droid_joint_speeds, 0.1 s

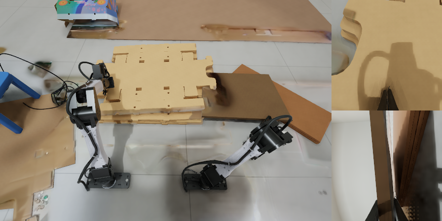R joints -60 129 43 85 -32 92, 318 -600 77, 89 -46 -2, 1 7 -100, 18. L joints 10 125 88 -9 1 0, 567 332 70, 70 12 -70, 18 -98 1, 0. Camera -158 -32 867, 55 -1 -84, 1 -100 1

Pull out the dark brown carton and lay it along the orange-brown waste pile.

[0.00, 0.00, 0.00, -0.03, 0.01, 0.00, 1.00, 0.00, 0.01, 0.01, 0.00, 0.00, 0.00, 1.00]
